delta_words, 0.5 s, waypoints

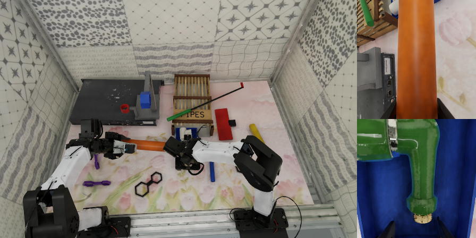R 22 909 377, -1 97 26, 100 1 -1, 49. L -234 807 428, 54 72 44, -9 57 -82, 42. Camera 928, -2 82 57, 100 2 0

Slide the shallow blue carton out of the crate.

R right 3 up 5 near 18 ccw 1 tipright 1 open 1 L tipaway 0 close 42
